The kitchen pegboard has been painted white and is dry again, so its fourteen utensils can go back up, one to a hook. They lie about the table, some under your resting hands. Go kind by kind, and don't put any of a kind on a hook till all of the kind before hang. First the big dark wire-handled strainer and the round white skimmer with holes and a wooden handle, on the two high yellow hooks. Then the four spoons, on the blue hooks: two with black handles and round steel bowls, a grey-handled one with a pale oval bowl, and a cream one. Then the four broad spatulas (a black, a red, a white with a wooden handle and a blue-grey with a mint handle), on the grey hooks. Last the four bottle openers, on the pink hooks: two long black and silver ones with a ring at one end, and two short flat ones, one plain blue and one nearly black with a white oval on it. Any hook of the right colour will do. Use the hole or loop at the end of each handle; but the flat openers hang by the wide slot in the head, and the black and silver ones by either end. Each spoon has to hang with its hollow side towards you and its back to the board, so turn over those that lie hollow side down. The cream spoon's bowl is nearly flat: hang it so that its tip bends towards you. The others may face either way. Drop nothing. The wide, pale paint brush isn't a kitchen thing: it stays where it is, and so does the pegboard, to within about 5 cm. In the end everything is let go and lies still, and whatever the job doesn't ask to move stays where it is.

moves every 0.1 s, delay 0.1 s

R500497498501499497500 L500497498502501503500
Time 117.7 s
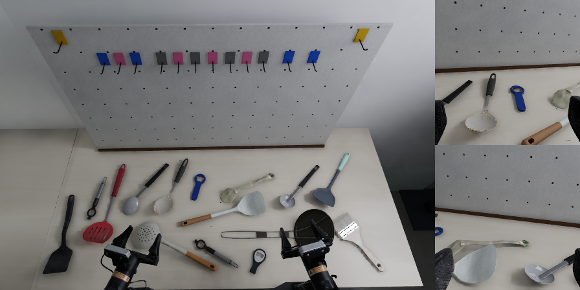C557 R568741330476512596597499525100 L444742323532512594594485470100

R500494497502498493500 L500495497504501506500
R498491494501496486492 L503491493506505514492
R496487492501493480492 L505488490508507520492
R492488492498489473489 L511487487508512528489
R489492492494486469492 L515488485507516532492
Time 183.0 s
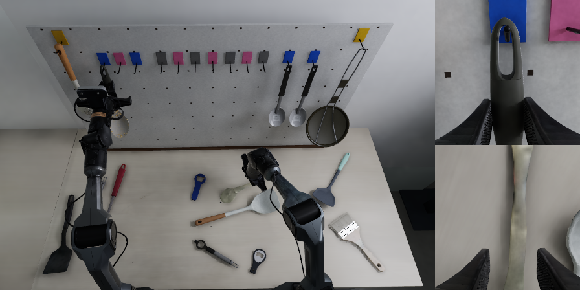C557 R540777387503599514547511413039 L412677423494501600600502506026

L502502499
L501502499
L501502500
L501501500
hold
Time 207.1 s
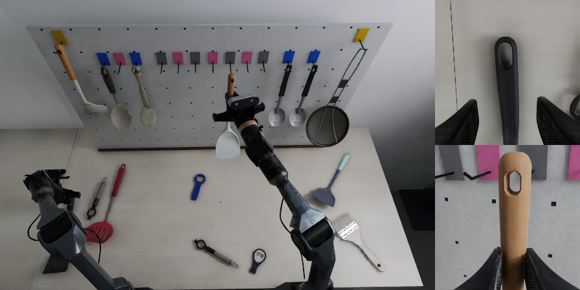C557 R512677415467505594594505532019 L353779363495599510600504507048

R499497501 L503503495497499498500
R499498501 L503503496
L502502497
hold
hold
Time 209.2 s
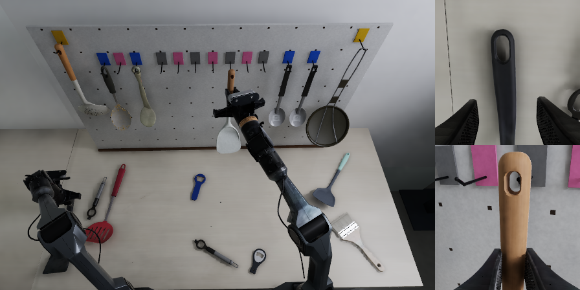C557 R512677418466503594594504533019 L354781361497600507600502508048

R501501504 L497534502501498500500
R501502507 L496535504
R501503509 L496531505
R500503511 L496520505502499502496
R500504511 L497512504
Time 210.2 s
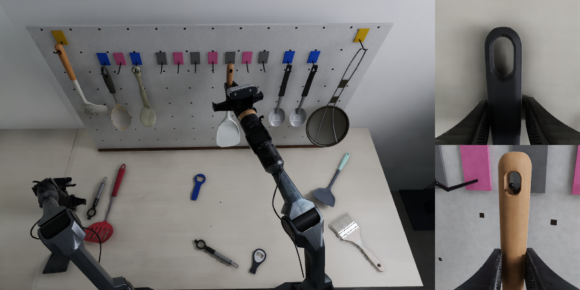C557 R511677426466502594594503534019 L354794361497600507599502510027

R501508508499501500490 L498501503501500501477
R501506504 L498497503501500501477
R501503502 L498493503501499501477
R501502501 L498494503
R500502501 L498494502
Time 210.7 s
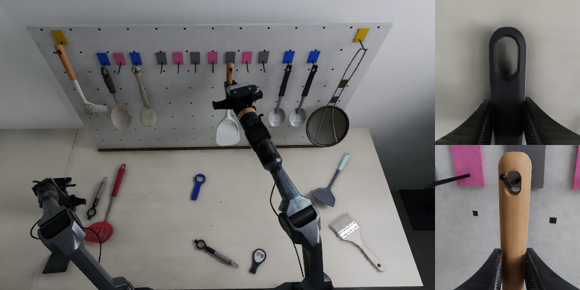C557 R511678428466503594594504533019 L354794361497600507599502511025

R500502501 L498495502
R500502501 L498495502
R500502501 L498495502
R500502501 L498495502
L499496501
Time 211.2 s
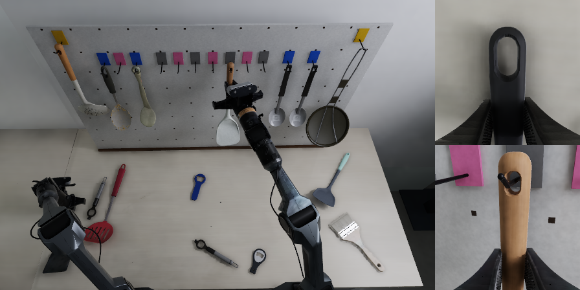C557 R511678428467503594594504533019 L353794362497600507599503511025

L500497500
L500498499
L500498500
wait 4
R500500500500500500520 L501495499
R499500500500500500520 L501491499
R499500500500500500515 L504478499501500503490
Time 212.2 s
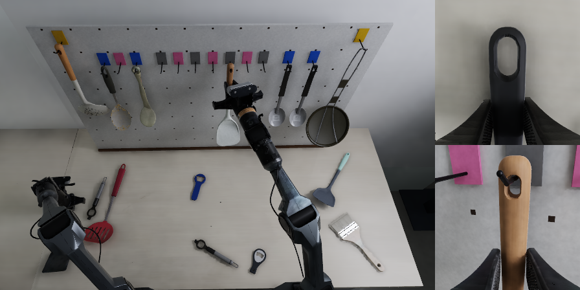C557 R511678428467502594594503533036 L353792362496600508599503511025

L508467499502499506490
R501501496 L518451500505498510490
R502501493 L528441501507498514490
R506501484 L539435504511499517490
R508497474 L544432508515500519490
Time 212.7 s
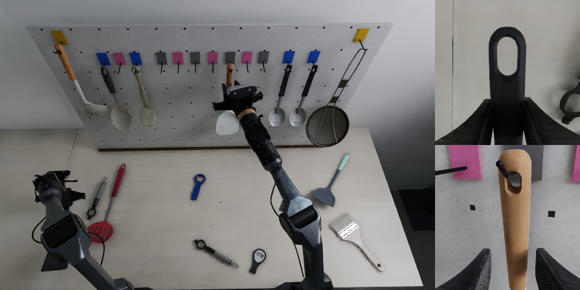C557 R512680428467504594594503533037 L359774361484598512598514514025

R516497461499500500500 L549432512519502518490
R521498451497501500500 L552433514521504517490
R530506444493502499500 L555436517524506514490
R536513441490504498500 L557437518525508512490
R545525443486507496500 L559438520527510509490
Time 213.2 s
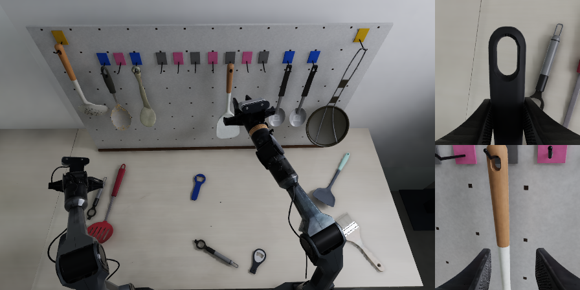C557 R523682409470510595595504530037 L382742366460582540592536518025

R553535446483509496500 L561438521527512507490
R560545452481511496500 L563439522528513504490
R564550457480513496500 L564440523527513501490
R567554463479515496500 L565441524527514498490
R567556466479515496500 L566440526527514497490
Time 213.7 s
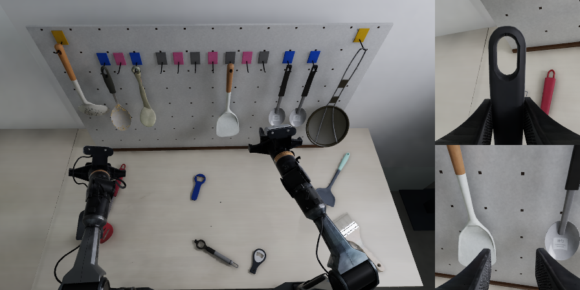C557 R545695391483531594598504517037 L404719373463561570592536517025

R568557470478516497500 L567438528527514495490
R567558472478517498500 L568436528527514493490
R567559475477518499500 L568437530526515491490
R566560477476519500500 L569440532525515489490
R566561480475520502500 L569446537523515488490
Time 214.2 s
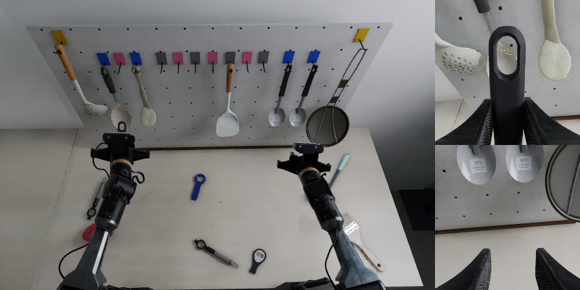C557 R574717382506556582600502492037 L429693384480532592596524513025

R565562483474520503500 L569449540522514487490
R565566487473520506500 L561457544520513487490
R564568490472520508500 L554463546517512488490
R563565496474519511500 L542474544513509491490
R562561501476518512500 L532483542509507494490
